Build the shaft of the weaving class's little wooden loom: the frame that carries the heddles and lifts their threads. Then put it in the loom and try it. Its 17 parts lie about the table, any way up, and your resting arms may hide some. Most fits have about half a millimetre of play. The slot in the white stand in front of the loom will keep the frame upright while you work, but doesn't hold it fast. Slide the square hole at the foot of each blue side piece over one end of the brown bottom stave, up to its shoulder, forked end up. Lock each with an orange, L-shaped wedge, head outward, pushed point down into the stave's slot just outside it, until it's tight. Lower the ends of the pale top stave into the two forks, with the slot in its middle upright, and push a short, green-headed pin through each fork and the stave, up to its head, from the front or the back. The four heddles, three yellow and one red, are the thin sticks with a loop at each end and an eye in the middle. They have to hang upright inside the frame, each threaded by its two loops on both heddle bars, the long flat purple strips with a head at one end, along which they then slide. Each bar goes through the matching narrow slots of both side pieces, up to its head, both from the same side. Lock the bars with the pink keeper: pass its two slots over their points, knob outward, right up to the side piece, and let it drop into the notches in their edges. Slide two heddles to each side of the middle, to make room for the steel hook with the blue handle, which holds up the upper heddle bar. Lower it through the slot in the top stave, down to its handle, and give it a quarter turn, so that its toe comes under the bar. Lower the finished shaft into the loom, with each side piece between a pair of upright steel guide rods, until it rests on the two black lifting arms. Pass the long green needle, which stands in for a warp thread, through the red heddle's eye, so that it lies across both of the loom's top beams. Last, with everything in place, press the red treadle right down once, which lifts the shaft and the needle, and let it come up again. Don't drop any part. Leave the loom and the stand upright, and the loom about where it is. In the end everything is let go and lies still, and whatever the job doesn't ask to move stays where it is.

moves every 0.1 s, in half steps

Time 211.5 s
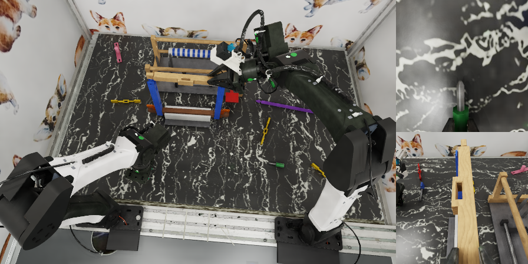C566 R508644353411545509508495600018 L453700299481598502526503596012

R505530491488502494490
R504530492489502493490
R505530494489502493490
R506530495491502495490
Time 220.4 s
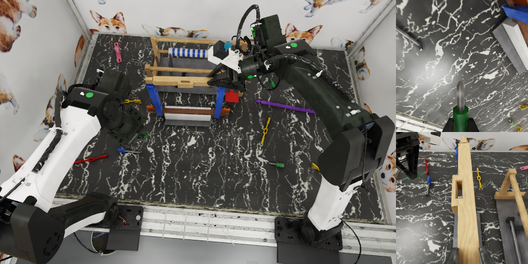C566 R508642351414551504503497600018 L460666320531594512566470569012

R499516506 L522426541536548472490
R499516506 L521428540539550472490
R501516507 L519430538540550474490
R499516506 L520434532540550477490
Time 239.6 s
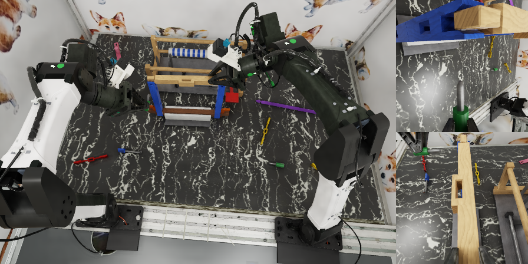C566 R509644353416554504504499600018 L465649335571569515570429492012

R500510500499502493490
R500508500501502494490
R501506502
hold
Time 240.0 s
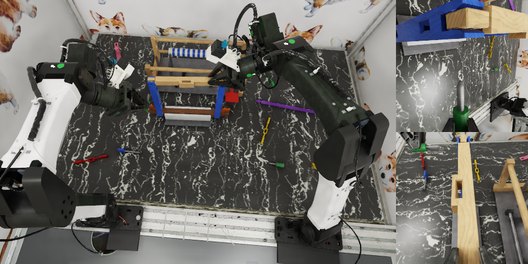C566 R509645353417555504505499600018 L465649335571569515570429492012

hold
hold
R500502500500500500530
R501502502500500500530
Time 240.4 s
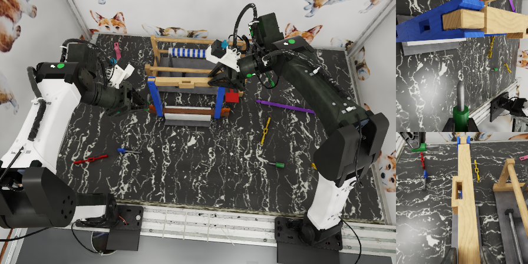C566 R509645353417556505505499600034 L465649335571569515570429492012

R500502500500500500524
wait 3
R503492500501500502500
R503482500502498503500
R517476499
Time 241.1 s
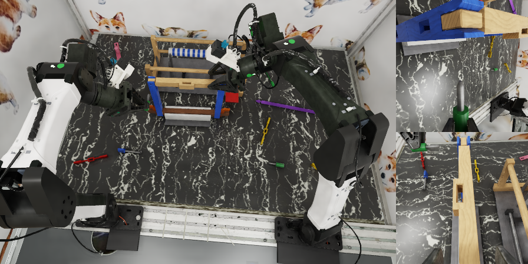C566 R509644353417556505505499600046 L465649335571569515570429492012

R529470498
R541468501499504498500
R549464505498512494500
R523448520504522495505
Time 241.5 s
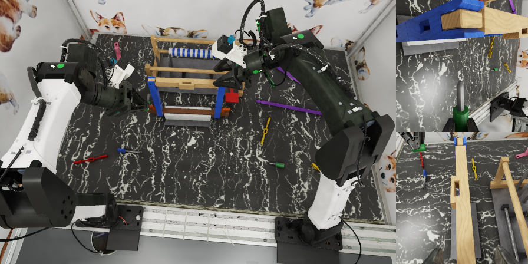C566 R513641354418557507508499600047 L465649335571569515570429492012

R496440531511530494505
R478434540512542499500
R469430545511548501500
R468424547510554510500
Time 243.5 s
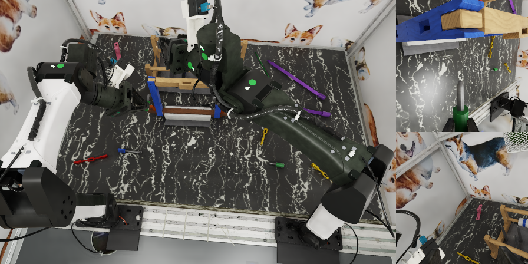C566 R482608356441520578578538549051 L465649335571569515570429492012

R472470464498536562500
R479484466495536562500
R487494470493538563500
R492512476491538560500
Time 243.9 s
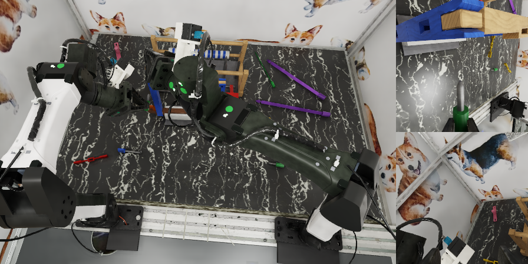C566 R475610348448512585573559536051 L465649335571569515570429492012

R494528479490538559500
R501536484490536559500
R506546488490536556500
R511560491489536554500
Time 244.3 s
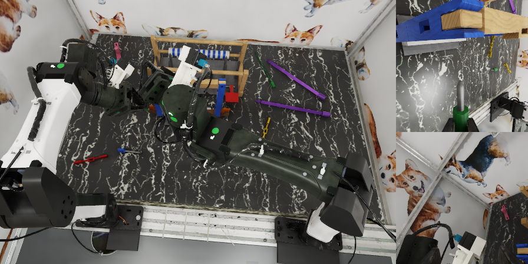C566 R474614342458505591560577523051 L465649335571569515570429492012

R515570493489536554500
R522580498488538553500
R527584502488538553500
R538590506489538551500
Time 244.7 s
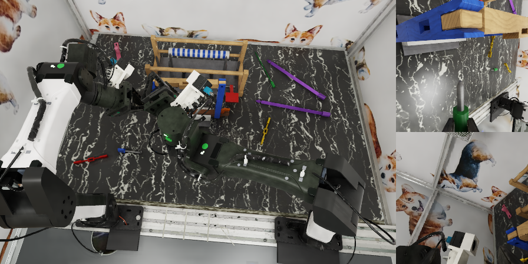C566 R477624340472503596543590510051 L465649335571569515570429492012

R545596508491540550500
R535572509494530538500
R536572507497530538500
R539570505497528538500
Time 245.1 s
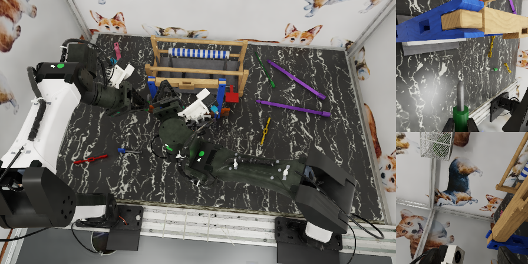C566 R482634341485502599525597502051 L465649335571569515570429492012

R535568503496526531500
R532572503498524527500
R530566502498522524500
R530564502499520521500
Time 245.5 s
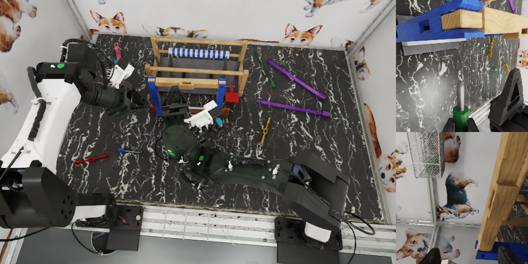C566 R487641341494502600512599499051 L465649335571569515570429492012

R525560503499516518500
R521550501498514514500
R521542507497512510500
R519536511498510507500
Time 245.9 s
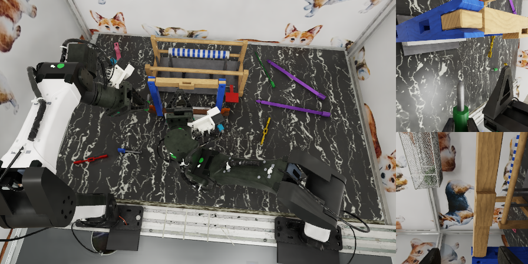C566 R489644341498502600503600498051 L465649335571569515570429492012

R519534515498510504500
R522536518500510503500
R522536518498510501500
R522536518497510500500
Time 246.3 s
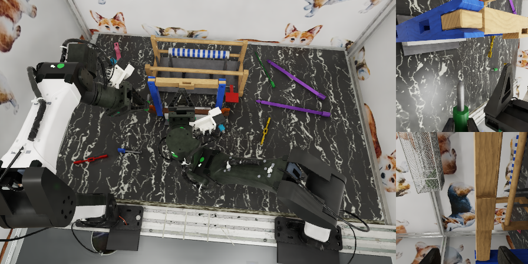C566 R491643342500501600498600499051 L465649335571569515570429492012

R517536515498508497500
R513536510498508497500
R511536507498506494500
R511538507498506494500
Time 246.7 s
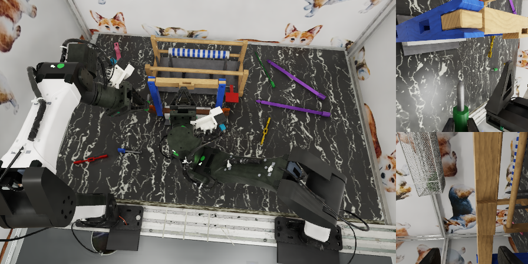C566 R491643342501501600497600499051 L465649335571569515570429492012

R509538508497506492500
R509538508497506492500
R509538508497506492500
R509538508497506492500
R509538508497506492500
R509538508497506492500
R509538508497506492500
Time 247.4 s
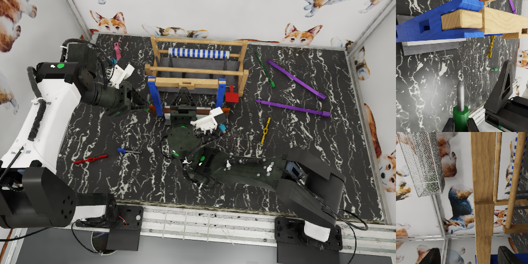C566 R492645342501501600497600499051 L465649335571569515570429492012

R508532507497506492500
R505518504499504496500
R504504502
hold
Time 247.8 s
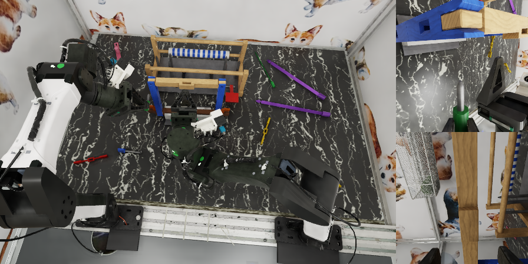C566 R492648343503502600499600498051 L465649335571569515570429492012

hold
hold
hold
R494494502500498500500 L503500500
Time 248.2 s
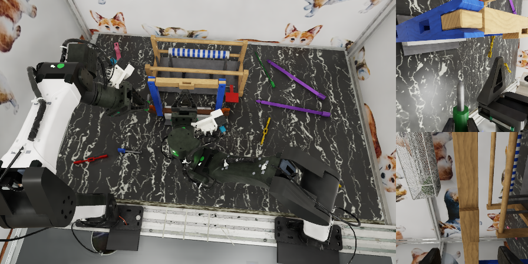C566 R492648343503501600499600499051 L465649335571569515570429492012

R487488503501496502500 L504500502
R486492511498494501500 L505500506497500500490
R485496519494494499500 L503498510
R485494532493494501500 L507498515496498498490
R485494539492494503500 L508496517
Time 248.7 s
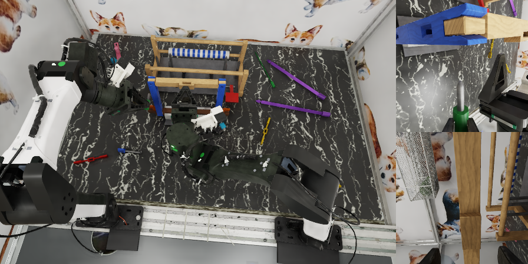C566 R493647346503503600499600497051 L465650336571569514570429493012

R488496543492496503500 L508494517496496498490
R488496540495496504500 L506494518
R489496534 L506494518497496500490
R491500525498496501500 L506494518
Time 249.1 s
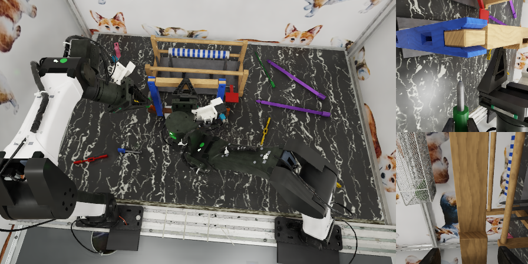C566 R493648352504505600499600495051 L466650338571569513570429496012

R492502519 L505494516
R494502515498498501500 L502496516
R495500514 L501496514
R495496514498500501500 L501496514500498500490
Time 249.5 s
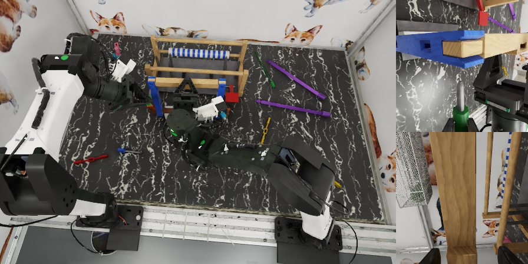C566 R494650355505506600500600494051 L466649339571569513570429496012

R493494511 L501496514
R491492507 L502498516
R490492503500496503493 L501498514
R490490503501496504493 L501498512
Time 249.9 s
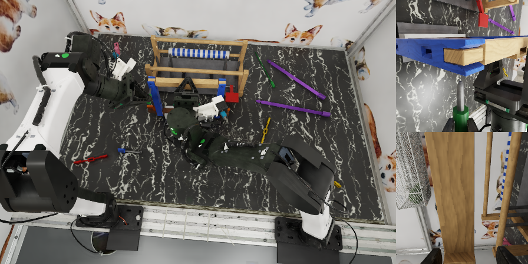C566 R494650355505507600501600493047 L466649340571569513570429497012

R490490503501496504495 L502496509
R490490503 L501496507
R490490503 L501496507
R490490503 L501496507
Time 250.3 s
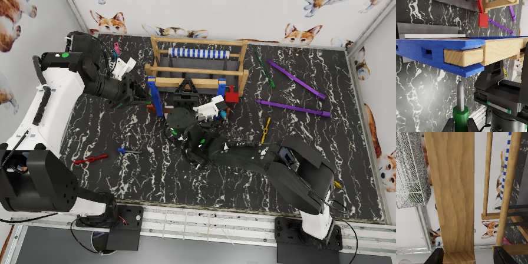C566 R494650355505507600501600493044 L466649340571569513570429497012

R491490502501498504492 L501496507
R494492502501498502492 L501496507
R496498501 L501496507
R497500500 L501496507
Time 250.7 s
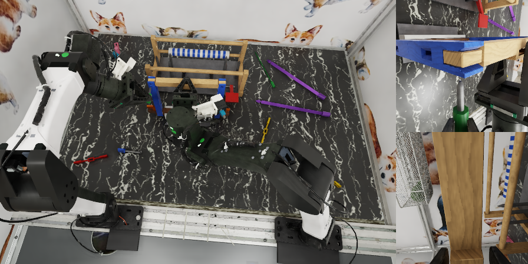C566 R493649356504506600500600494036 L466649341571569514570429497012

L501498504
hold
R498498501500500500492
R500498500500500500492
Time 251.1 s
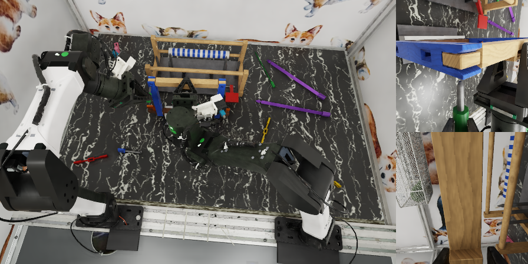C566 R493649356504506600500600494031 L466649341571569514570429497012

hold
hold
hold
hold
R500500500500500500471
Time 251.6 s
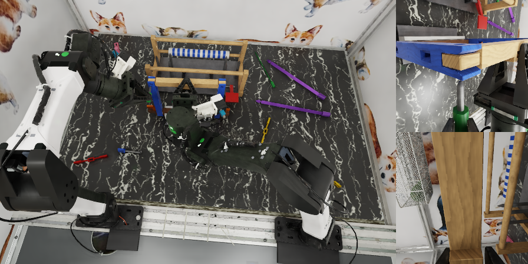C566 R493649356504506600499600494024 L466649341571569514570428497012

R500500500500500500471
R500506500498500497480
R500504500499500498481
R500506500499500498481
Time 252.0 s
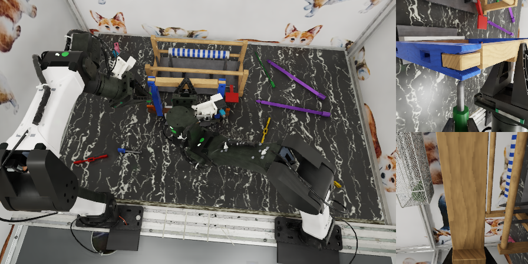C566 R493649356504506600499600494020 L466649341571569514570429497012

R500504500
R500504500
R500504500
R500504500
R500504500
R500504500
R500504500
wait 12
L500500503
L499500506
L500498510
L501496514500500500490
L501492517
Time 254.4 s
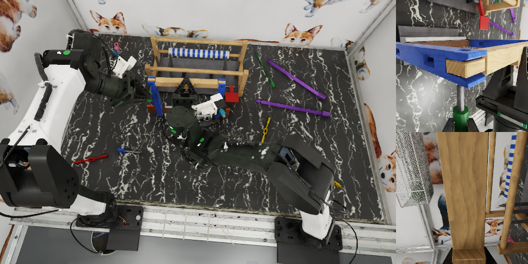C566 R493649356504506600499600494020 L466650343571569513570429498012

L499492516500500500490
L499494516501500502490
L498494520
L497494525507498502490
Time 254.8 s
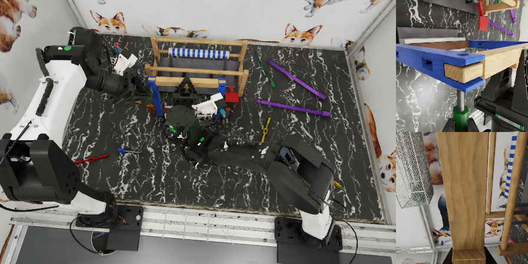C566 R493649356504506600499600494020 L467649344571569512570429498012

L496494528510498503490
L495496529511498501490
L495496532510498503490
L495494529508498501490
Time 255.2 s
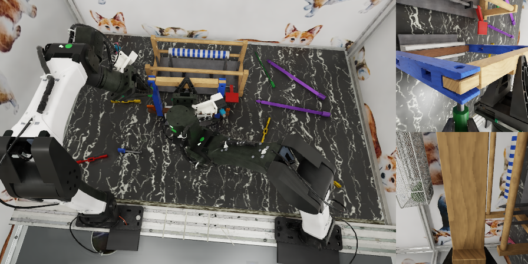C566 R493649356504506600500600494020 L467649347571569514570429496012

L495494532510498503490
L494494528508498501490
L495494526507498502490
L494494525506498501490
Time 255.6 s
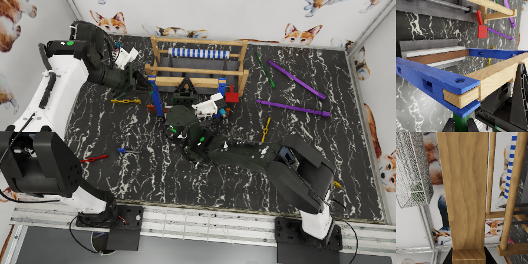C566 R493649356504506600500600494020 L467649349571569514570429495012

L496494524
L495494526508498501490
L496494528511498501490
L495494526511498501490
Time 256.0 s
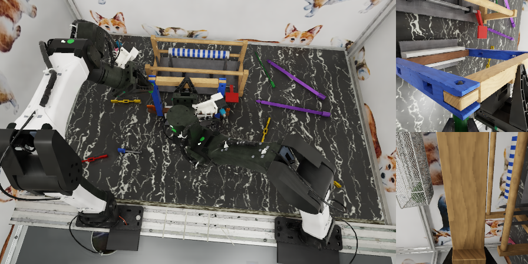C566 R493649356504506600499600494020 L467649349571569514570429496012

L495494526511498501490
L495496519508498501490
L497496512506498501490
L498498507503498500490
L498500501498498501490
L497500500497498500490
hold
L496500501
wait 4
R499496498
R496492498501498502490 L498500501
R496490498
R496490498
R496490498
